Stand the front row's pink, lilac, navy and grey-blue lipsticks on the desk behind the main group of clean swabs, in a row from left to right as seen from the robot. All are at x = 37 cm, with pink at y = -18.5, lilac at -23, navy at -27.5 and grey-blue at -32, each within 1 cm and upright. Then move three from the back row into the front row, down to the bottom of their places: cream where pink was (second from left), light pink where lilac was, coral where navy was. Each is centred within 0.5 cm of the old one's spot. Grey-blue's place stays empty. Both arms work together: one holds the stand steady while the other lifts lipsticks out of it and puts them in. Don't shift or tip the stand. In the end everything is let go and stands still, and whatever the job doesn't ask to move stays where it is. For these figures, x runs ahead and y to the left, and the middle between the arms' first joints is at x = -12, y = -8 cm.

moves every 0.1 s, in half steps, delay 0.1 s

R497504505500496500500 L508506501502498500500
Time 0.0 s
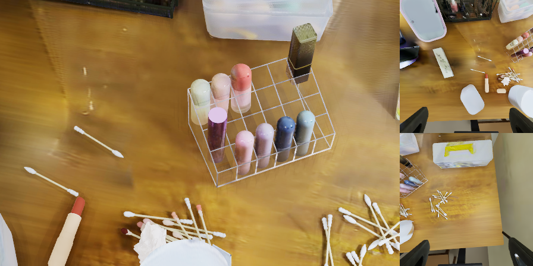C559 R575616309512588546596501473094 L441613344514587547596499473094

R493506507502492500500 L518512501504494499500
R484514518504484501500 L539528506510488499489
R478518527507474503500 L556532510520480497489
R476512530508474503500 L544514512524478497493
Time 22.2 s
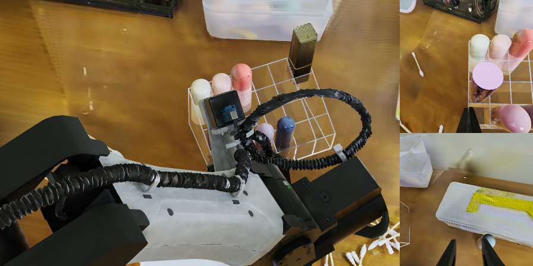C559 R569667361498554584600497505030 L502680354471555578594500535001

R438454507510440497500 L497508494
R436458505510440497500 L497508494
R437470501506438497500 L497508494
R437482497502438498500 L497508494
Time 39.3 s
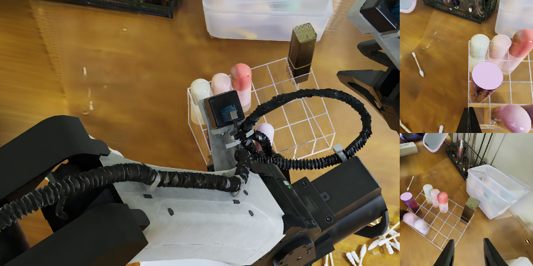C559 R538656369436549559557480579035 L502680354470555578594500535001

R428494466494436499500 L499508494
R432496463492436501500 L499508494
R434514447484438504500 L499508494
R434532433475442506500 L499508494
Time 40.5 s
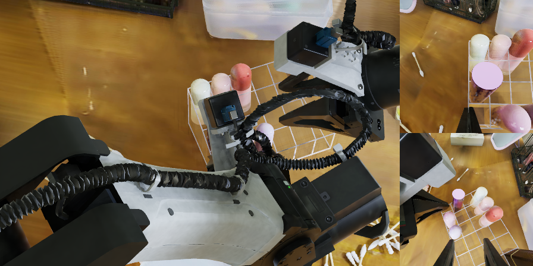C559 R521666361420559512504485599035 L502680354470555578594500535001

R474498475480496515500 L499508494
R473500478480498515500 L499508494
R473504478478498515500 L499508494
R475500477480500515500 L499508496
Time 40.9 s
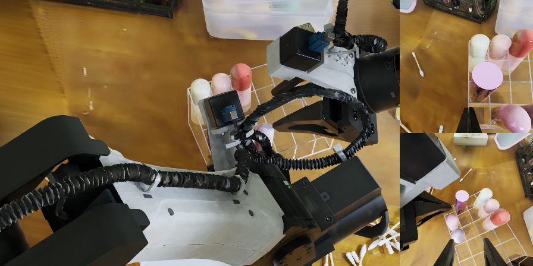C559 R520668360420559510502487599035 L502680354470555578594500535001

R479496479482500515500 L499508494
R483492480482500515500 L499508494
R485492480482502515500 L499508494
R485492482482502515500 L499508494
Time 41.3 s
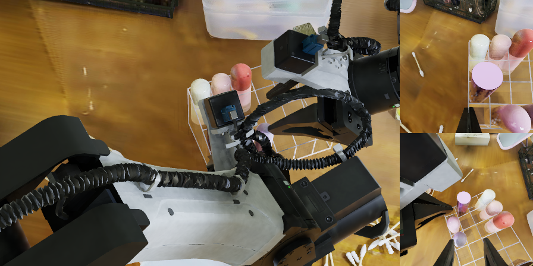C559 R519668360419559509502488599035 L502680354470555578594500535001

R485492482482502515500 L499508494
R487492482484502512500 L499508494
R490494485485500510500 L499508494
R492492489491500507500 L499508496
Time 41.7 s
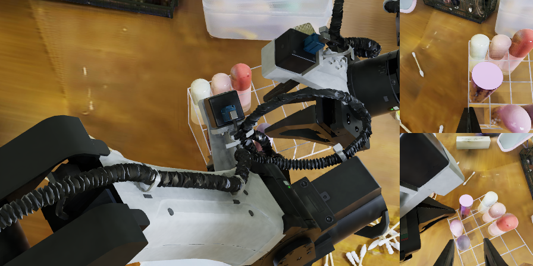C559 R517668359417556506503492600035 L502680354470555578594500535001

R495494495 L499508494
R498496498 L499508494
L499508494
L499508496
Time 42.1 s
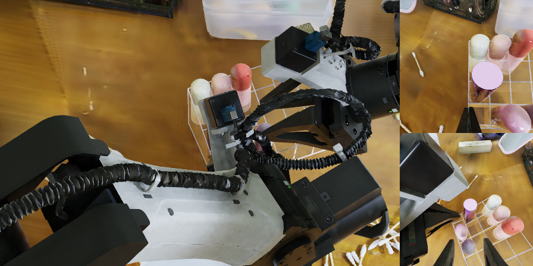C559 R516668357415553504503496600035 L502680354470555578594500535001

L499508494
L499508494
L499508494
L499508494
L499508494
L499508494
R502506502500500498500 L499508494
R502512502498500498500 L499508494
R502522502496500499500 L499508494
R502532500494500499500 L499508494
R502538500492500499500 L499508494
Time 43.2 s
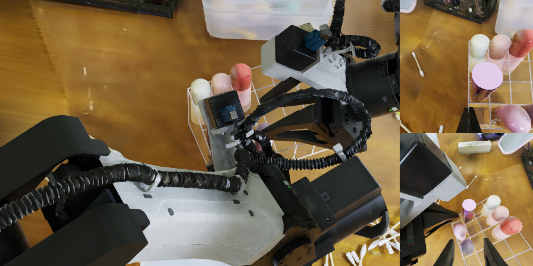C559 R516668358415553504503496600035 L502680354470555578594500535001

R502534500494500499500 L499508494
R502530500 L499508494
R502526500496500499500 L499508494
R502528502 L499508496
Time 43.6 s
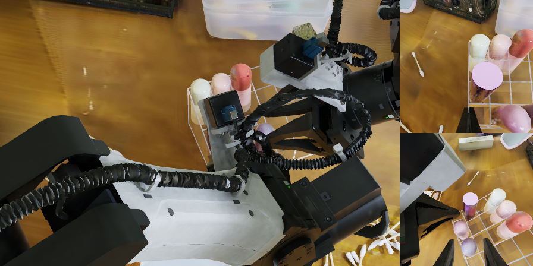C559 R516672358415553502503500600035 L502680354470555578594500535001

R502532502 L499508494
R502526502 L499508494
R502518502 L499508494
R502514502 L499508494
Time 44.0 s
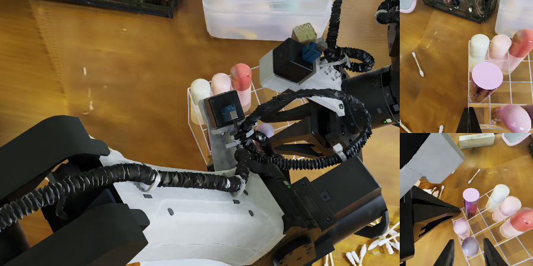C559 R516674357415553501503502600035 L502680354470555578594500535001

R502514502 L499508494
R502514502 L499508494
R502514502 L499508494
R502514502 L499508494
R502512498 L499508494
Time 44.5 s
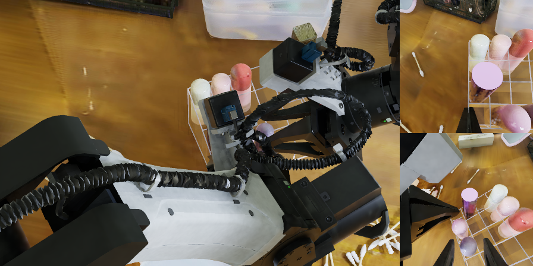C559 R516674358415553502503500600035 L502680354470555578594500535001

R501512496 L499508494
R501510496 L499508494
R502506498 L499508494
R502504500 L499508494
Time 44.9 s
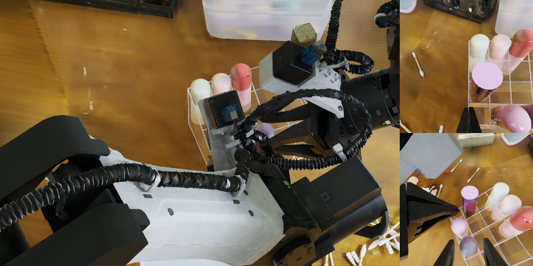C559 R516675358415553502503501600035 L502680354470555578594500535001

L499508494
L499508494
L499508494
L499508494
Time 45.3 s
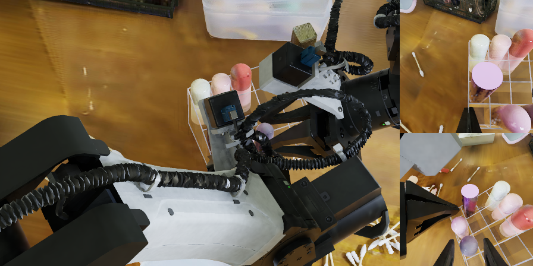C559 R517676358415553502503501600035 L502680354470555578594500535001

L499508494
R500500500500500500491 L499508494
R500500500500500500491 L499508494
R500474500506500499482 L499508494
R500450500510500499483 L499508494
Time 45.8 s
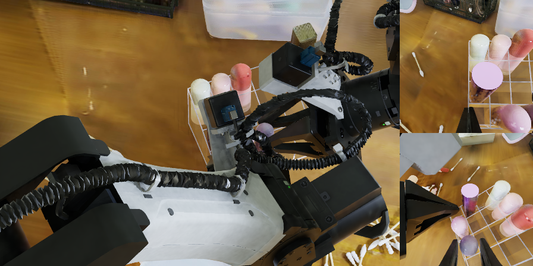C559 R517676358416554502503501600023 L502680354470555578594500535001

R499414496516500498486 L499508494
R499380494524500497487 L499508494
R499358492530500498491 L499508494
R499348492532500499491 L499508494
